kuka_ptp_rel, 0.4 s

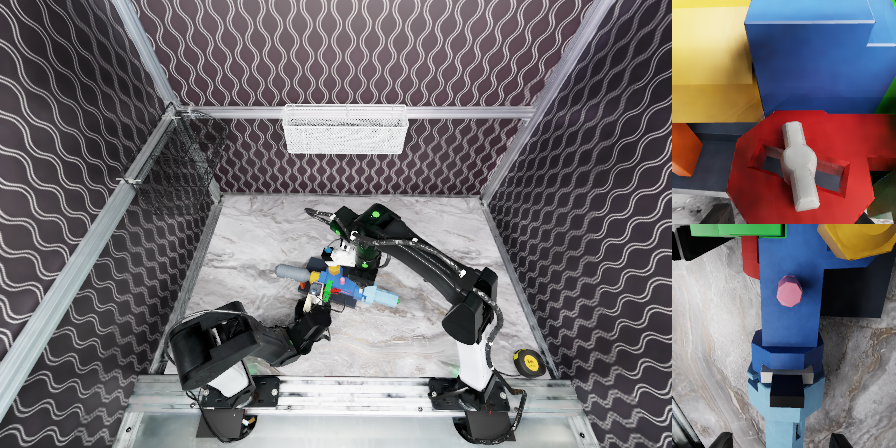R joints 48 116 119 -93 1 -26, 254 -24 197, 1 0 -100, 96 -28 1, 45. L joints -57 90 15 37 -38 -26, 252 109 41, 86 -17 -49, -20 -98 -1, 53. Camera -104 45 890, 62 1 -79, 1 -100 0

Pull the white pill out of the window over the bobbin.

R: GRIP(43.9)
L: PTP_REL {A1 -0.01, A2 -0.03, A3 0.22, A4 -0.45, A5 0.08, A6 0.07}
L: GRIP(52.4)
